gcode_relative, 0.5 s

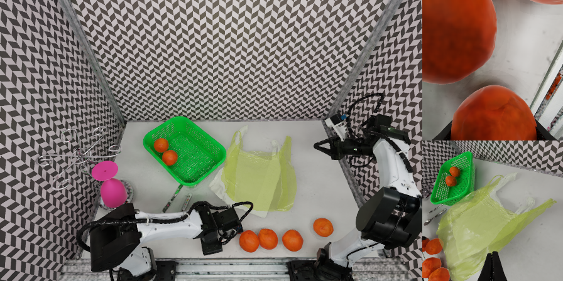R 366 -316 260, 47 67 -58, 60 -72 -35, 0. L 99 77 38, 6 -6 -100, -98 -21 -5, 63. Camera -120 67 903, 63 1 -78, 0 -100 -1

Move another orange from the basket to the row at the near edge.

T2 G91 G1 X0.3 Y-0.2 Z-6.9 A-0.1 B0.1 C0.3 S56.6
